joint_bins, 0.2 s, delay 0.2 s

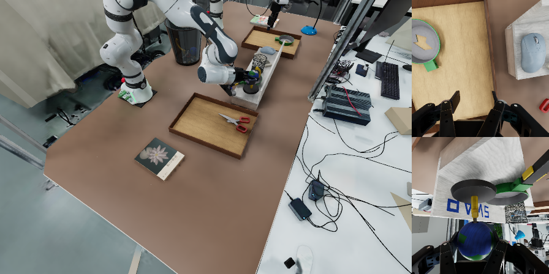R joints 4 20 11 -122 113 138 36, 632 -239 201, 48 79 -38, -86 52 -1, 64. L joints -16 6 6 -130 -9 134 2, 519 429 163, -2 -9 -100, -9 -99 10, 62. Camera 839 -1129 866, -29 49 -82, 87 49 -1

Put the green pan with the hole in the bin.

128 128 128 128 128 128 128 70 132 136 133 132 130 132 123 182
